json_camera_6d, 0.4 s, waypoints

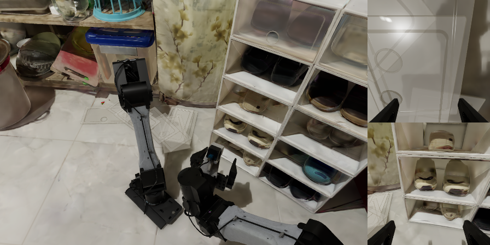R 111 104 724, 46 -59 66, 89 34 -32, 90. L -200 -46 1059, -1 65 76, 65 -57 50, 79. Camera 786, 0 -67 -74
{"right": {"position": [0.111, 0.104, 0.724], "rotation": [0.032, -0.731, -0.681, 0.887, 0.336, -0.318], "gripper": 0.090}, "left": {"position": [-0.200, -0.046, 1.059], "rotation": [-0.756, -0.499, 0.423, 0.654, -0.571, 0.496], "gripper": 0.079}}

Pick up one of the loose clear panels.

{"right": {"position": [0.111, 0.105, 0.724], "rotation": [0.032, -0.731, -0.681, 0.887, 0.336, -0.318], "gripper": 0.090}, "left": {"position": [-0.199, -0.034, 1.065], "rotation": [-0.756, -0.483, 0.442, 0.655, -0.561, 0.506], "gripper": 0.073}}
